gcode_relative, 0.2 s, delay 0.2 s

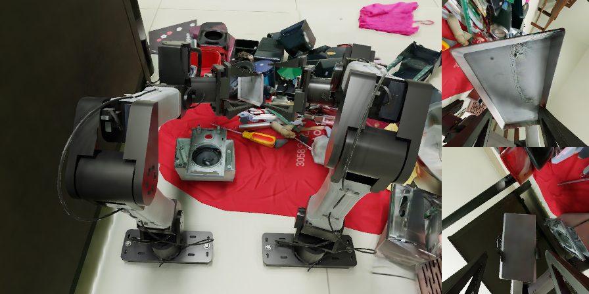R 308 -72 220, 33 93 -16, -53 4 -85, 91. L 289 -28 224, 21 -96 -16, 47 -5 88, 69. Camera -241 16 705, 60 3 -80, 3 -100 -2

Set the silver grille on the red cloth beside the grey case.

T1 G91 G1 X-0.7 Y-0.1 Z-0.5 A-0.1 B-0.1 C0.1 S92.0
T2 G91 G1 X-0.1 Y0.0 Z-0.5 A0.2 B0.2 C0.1 S51.6
